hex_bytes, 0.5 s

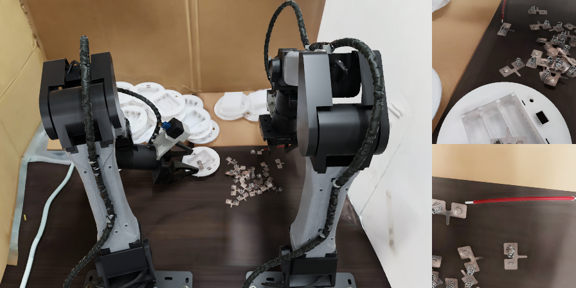R 134 666 560, -3 100 5, 99 2 12, 33. L -69 693 551, 88 42 24, 26 1 -97, 55. Camera 719, -1 75 66, 100 1 0

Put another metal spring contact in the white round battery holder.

80E80186E8037F47D5A408007FF8008008008006A2
